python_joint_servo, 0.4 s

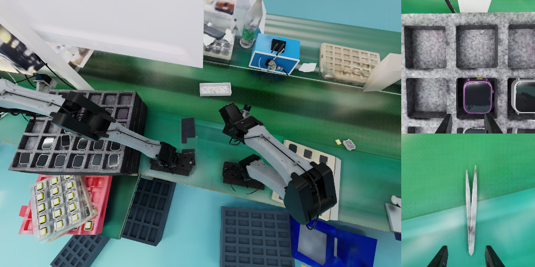R joints 37 58 30 -46 19 52, 181 -99 63, 39 -10 -91, -30 -96 -2, 41. L joints 86 130 136 -89 22 76, 94 617 194, 38 9 -92, 15 -99 -4, 35. Camera -120 14 765, 34 6 -94, 17 -98 0
right.servo_j([0.653, 1.015, 0.516, -0.806, 0.326, 0.908])
right.gripper.move(0.041)
left.servo_j([1.502, 2.262, 2.372, -1.559, 0.382, 1.333])
left.gripper.move(0.035)

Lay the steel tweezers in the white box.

right.servo_j([0.653, 1.008, 0.510, -0.816, 0.345, 0.893])
right.gripper.move(0.040)
left.servo_j([1.507, 2.273, 2.372, -1.589, 0.386, 1.337])
